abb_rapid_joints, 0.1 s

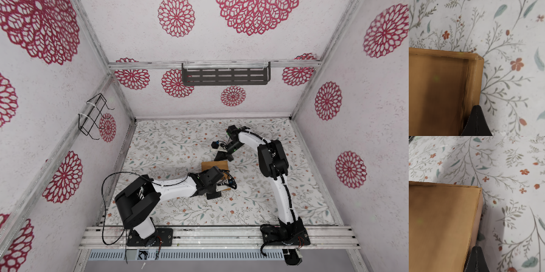R joints 22 139 110 -62 -52 -78, 379 -12 47, -29 72 -63, 96 24 -17, 0. L joints -55 96 51 -15 2 27, 210 -14 44, 26 -43 -87, -97 -15 -21, 0. Camera -126 41 891, 63 1 -78, -1 -100 -2
T_ROB_R: MoveAbsJ [21.6,139.1,109.7,-62.2,-51.9,-78.0], vmax, fine, tool0;
T_ROB_R: g_MoveTo 0.0;
T_ROB_L: MoveAbsJ [-55.1,95.9,51.1,-15.3,2.2,27.3], vmax, fine, tool0;
T_ROB_L: g_MoveTo 0.0;

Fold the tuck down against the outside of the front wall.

T_ROB_L: MoveAbsJ [-55.0,96.0,50.6,-14.6,1.9,27.1], vmax, fine, tool0;
